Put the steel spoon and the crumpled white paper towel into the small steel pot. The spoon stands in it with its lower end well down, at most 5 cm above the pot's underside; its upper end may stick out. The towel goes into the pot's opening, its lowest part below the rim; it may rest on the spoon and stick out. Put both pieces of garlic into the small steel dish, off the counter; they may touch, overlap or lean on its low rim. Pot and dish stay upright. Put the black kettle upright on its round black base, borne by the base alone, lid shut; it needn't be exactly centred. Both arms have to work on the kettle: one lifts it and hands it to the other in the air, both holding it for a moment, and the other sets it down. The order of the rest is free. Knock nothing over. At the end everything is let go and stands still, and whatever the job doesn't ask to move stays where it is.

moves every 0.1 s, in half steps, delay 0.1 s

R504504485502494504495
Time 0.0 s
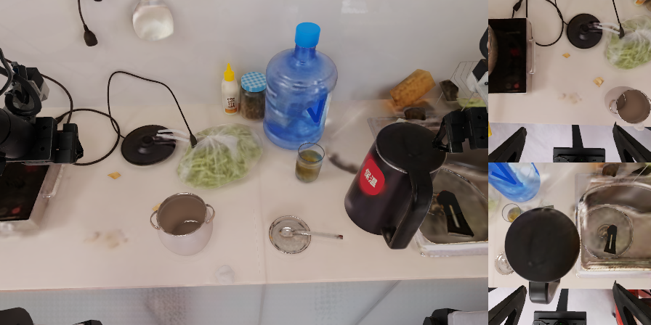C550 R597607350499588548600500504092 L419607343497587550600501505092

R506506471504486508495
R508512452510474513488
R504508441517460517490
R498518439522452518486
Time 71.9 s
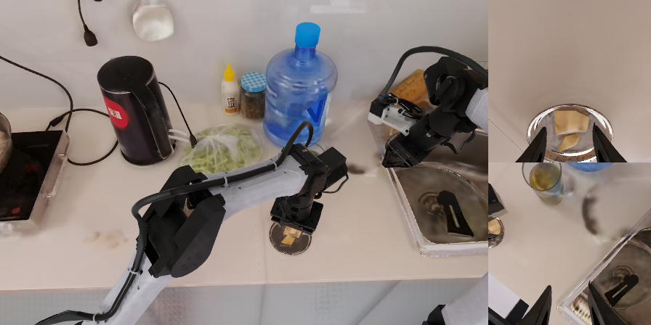C550 R580640369478594526572498570037 L530677346505599510592499461047

L512404510505500494514
L519396515508500491515
L517406514506500489509
L514442511506500492500
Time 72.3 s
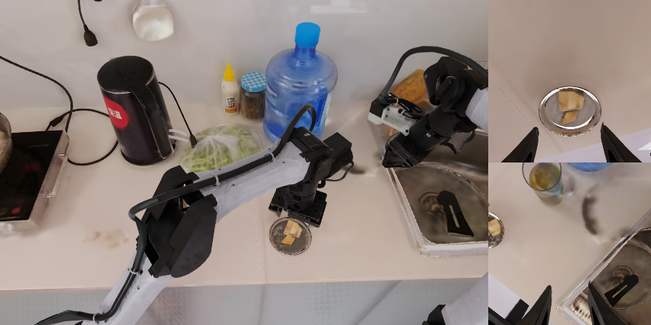C550 R580640369478594526572498570037 L530665346505599510592499461067

L512472510504500495500
L506490508
L506494508
L506502508
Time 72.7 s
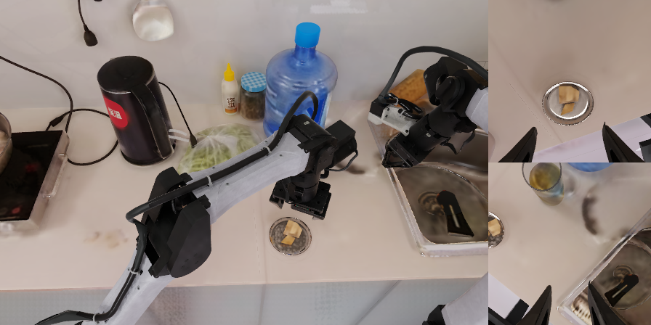C550 R580640369478594526572498570037 L531659346507599511592498461069

L505504507
L503506505
L502512504
L499514502
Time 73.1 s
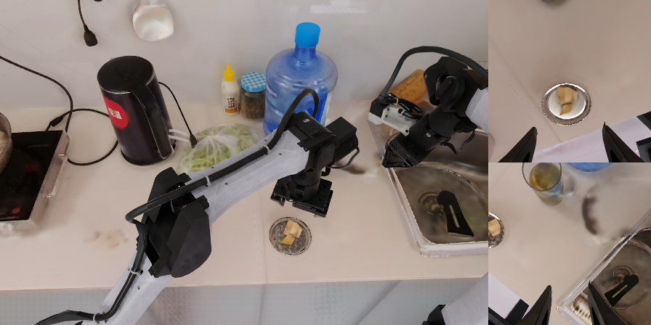C550 R580640369478594526572498570037 L532658347508599512592497461069

L499510502
L499504502
hold
hold
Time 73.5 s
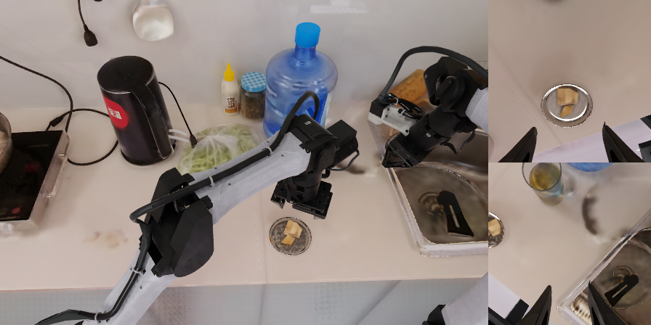C550 R580640369478594526572498570037 L532660347507599511592498461069

hold
hold
hold
hold
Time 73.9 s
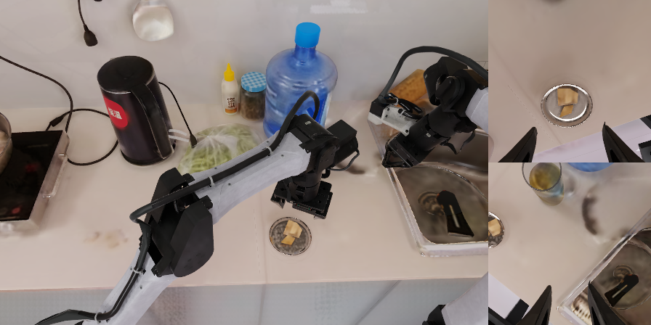C550 R580640369478594526572498570037 L532660347507599511592498461069

hold
hold
hold
hold
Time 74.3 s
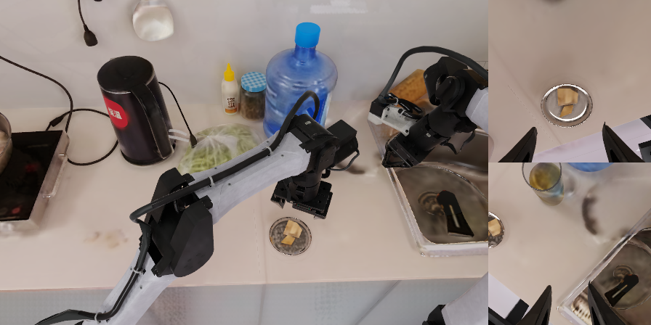C550 R580640369478594526572498570037 L532660347507599511592498461069

hold
hold
hold
hold
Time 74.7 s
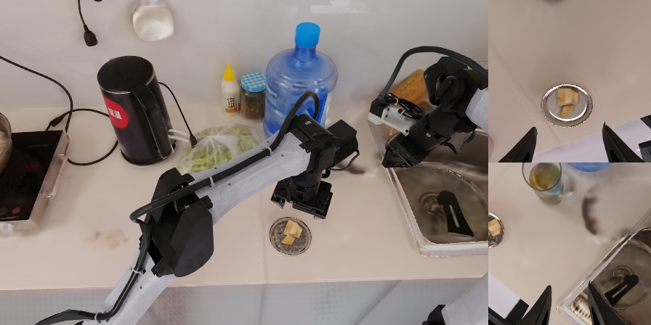C550 R580640369478594526572498570037 L532660347507599511592498460069

done
